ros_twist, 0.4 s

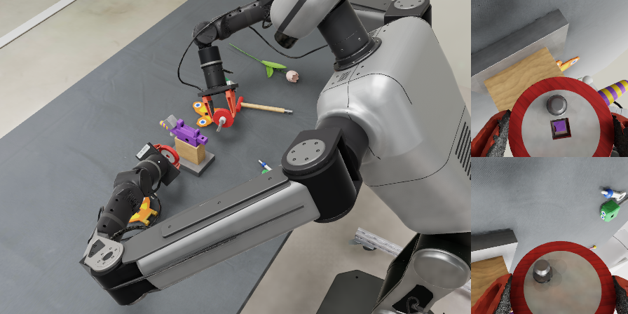R 398 -110 108, -52 43 -74, -85 -28 44, 60. L 446 83 99, 28 -81 -51, 85 -4 53, 60. Camera -115 694 983, 34 -58 -74, -86 -50 0

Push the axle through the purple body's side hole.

right_twist: {linear: {x: 0.068, y: 0.014, z: -0.014}, angular: {x: -0.22, y: 0.45, z: -0.68}}
right_gripper: {position: 0.019}
left_twist: {linear: {x: 0.000, y: 0.000, z: 0.000}, angular: {x: 0.00, y: 0.00, z: 0.00}}
left_gripper: {position: 0.019}
